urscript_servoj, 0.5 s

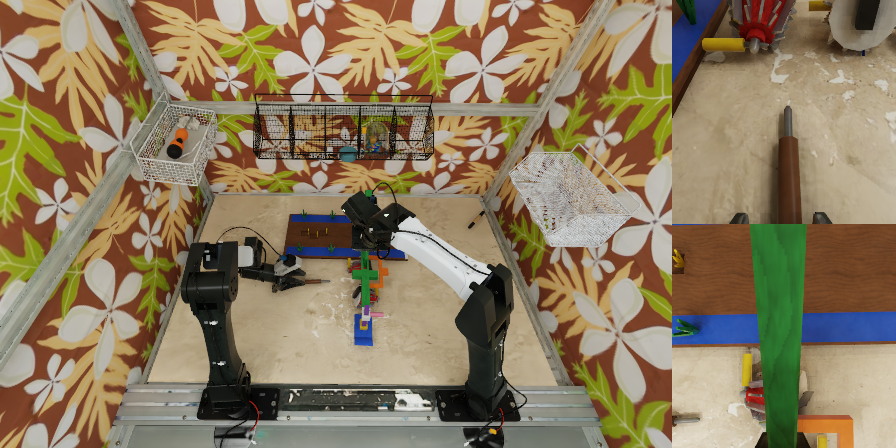R joints 41 114 112 -64 19 40, 388 -32 182, 48 0 -88, -3 -100 -1, 10. L joints 3 121 64 -32 66 91, 350 171 23, 5 -91 -42, -100 -5 -2, 32. Camera -109 64 874, 63 0 -78, 0 -100 1
servoj([0.7208, 1.9897, 1.9476, -1.1166, 0.3307, 0.6930]) # right
rq_move(228) # right
servoj([0.0589, 2.1055, 1.1196, -0.5651, 1.1446, 1.5835]) # left
rq_move(167) # left

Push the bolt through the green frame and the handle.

rq_move(255) # right
servoj([0.0168, 2.1246, 1.0862, -0.4470, 1.1498, 1.5034]) # left
rq_move(165) # left
